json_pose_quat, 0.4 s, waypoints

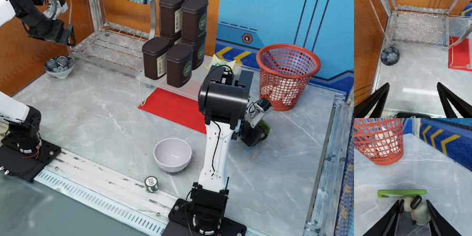R 374 -334 29, 71 -44 -55, -52 -85 1, 50. L 259 335 252, 58 6 -81, 10 -100 -1, 94. Camera -437 -434 807, 66 32 -68, 44 -90 0
{"right": {"position": [0.374, -0.334, 0.029], "rotation": [0.132, 0.849, -0.238, 0.454], "gripper": 0.050}, "left": {"position": [0.259, 0.335, 0.252], "rotation": [0.017, -0.951, -0.045, -0.304], "gripper": 0.094}}

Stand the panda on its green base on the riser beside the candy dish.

{"right": {"position": [0.358, -0.287, 0.122], "rotation": [-0.056, 0.873, -0.349, 0.336], "gripper": 0.007}, "left": {"gripper": 0.093}}
